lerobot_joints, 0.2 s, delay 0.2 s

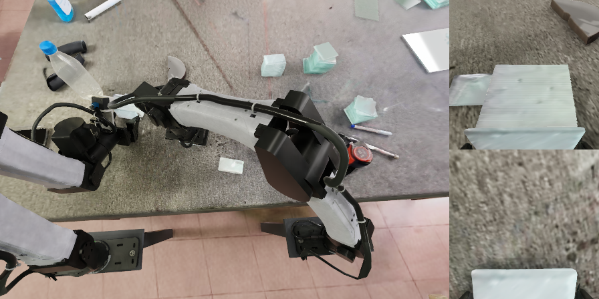R joints 53 139 114 -61 12 66, 313 67 19, 19 -6 -98, -23 -97 2, 72. L joints 2 111 19 65 14 7, 384 272 30, 88 -21 -42, -23 -97 0, 72. Camera 60 -3 574, 35 -5 -94, -6 -100 3
{"right_j1.pos": 53.5, "right_j2.pos": 138.7, "right_j3.pos": 113.5, "right_j4.pos": -61.5, "right_j5.pos": 11.7, "right_j6.pos": 66.2, "right_grip.pos": 79, "left_j1.pos": 1.9, "left_j2.pos": 110.9, "left_j3.pos": 19.4, "left_j4.pos": 65.2, "left_j5.pos": 14.1, "left_j6.pos": 6.6, "left_grip.pos": 79}

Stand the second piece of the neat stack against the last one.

{"right_j1.pos": 53.6, "right_j2.pos": 138.0, "right_j3.pos": 117.1, "right_j4.pos": -65.6, "right_j5.pos": 12.2, "right_j6.pos": 66.3, "right_grip.pos": 100, "left_j1.pos": 1.7, "left_j2.pos": 103.7, "left_j3.pos": 19.0, "left_j4.pos": 54.9, "left_j5.pos": 13.7, "left_j6.pos": 7.3, "left_grip.pos": 100}
